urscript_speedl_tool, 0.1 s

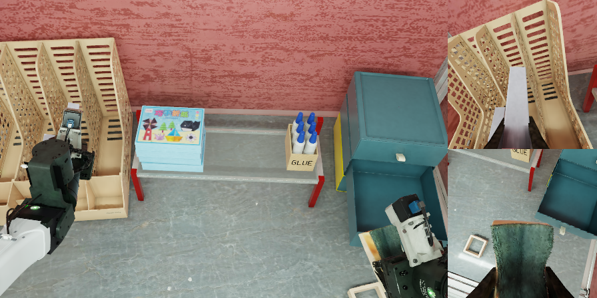R 279 641 239, -17 83 53, 95 0 30, 47. L -302 710 526, -18 29 94, 94 33 8, 23. Camera 925, 2 82 58, 100 -2 0

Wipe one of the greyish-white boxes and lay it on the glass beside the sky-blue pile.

speedl(in_tool([0.000, 0.000, 0.000, 0.00, 0.00, 0.00]), a=5) # right
rq_move(141) # right
speedl(in_tool([-0.033, 0.016, -0.186, -0.05, -0.14, 0.04]), a=5) # left
rq_move(255) # left
